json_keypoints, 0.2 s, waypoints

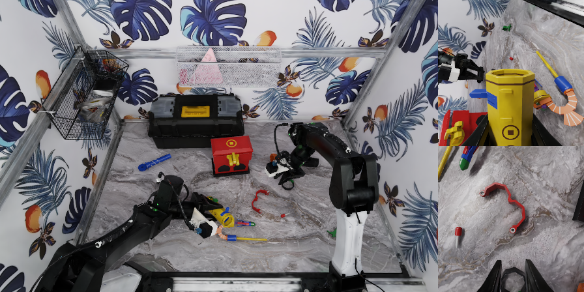R 366 -170 88, -21 41 -89, 91 41 -2, 28. L 207 67 145, 14 -89 -44, -59 28 -76, 41. Camera -122 54 900, 63 1 -78, 1 -100 0
{"right": {"points": [391.4, -220.1, 194.5, 344.4, -180.3, 88.8, 387.9, -160.6, 87.7]}, "left": {"points": [190.4, 173.3, 197.4, 188.9, 75.2, 122.0, 224.9, 58.1, 168.0]}}

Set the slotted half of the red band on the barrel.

{"right": {"points": [389.9, -215.1, 159.8, 340.8, -172.7, 56.1, 382.0, -149.6, 56.8]}, "left": {"points": [190.8, 173.3, 197.7, 201.2, 69.5, 137.5, 213.0, 63.9, 152.6]}}
